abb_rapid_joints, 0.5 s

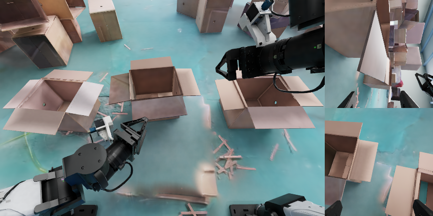R joints 15 77 87 -56 -5 2, 347 -201 302, 65 27 -71, 30 -95 -9, 93. L joints -61 63 18 31 -27 -91, 233 57 171, 82 -53 -21, 13 -19 97, 59. Camera 37 -7 554, 57 1 -82, 0 -100 -2
T_ROB_R: MoveAbsJ [15.4,77.4,87.2,-55.5,-4.6,1.7], vmax, fine, tool0;
T_ROB_R: g_MoveTo 93.0;
T_ROB_L: MoveAbsJ [-60.6,62.9,18.4,30.6,-26.6,-91.4], vmax, fine, tool0;
T_ROB_L: g_MoveTo 59.4;

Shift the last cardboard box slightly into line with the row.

T_ROB_R: MoveAbsJ [14.6,75.4,87.5,-59.0,-4.0,0.9], vmax, fine, tool0;
T_ROB_R: g_MoveTo 93.7;
T_ROB_L: MoveAbsJ [-60.8,70.6,12.5,52.3,-30.8,-93.2], vmax, fine, tool0;
T_ROB_L: g_MoveTo 60.1;
